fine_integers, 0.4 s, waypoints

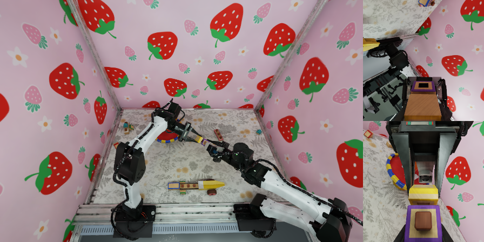R 262 -61 263, 70 67 -25, 64 -45 62, 31. L 290 -13 270, -29 -88 -37, 63 -47 62, 31. Camera -114 86 904, 63 -2 -78, -2 -100 2
26215,-6051,26292,-18330,-16232,-19014,3087,28954,-1310,26967,19625,5254,-7533,3074

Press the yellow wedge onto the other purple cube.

25929,-5221,28018,-17537,-16057,-19533,0,27367,-2882,26974,19360,5031,-8162,0
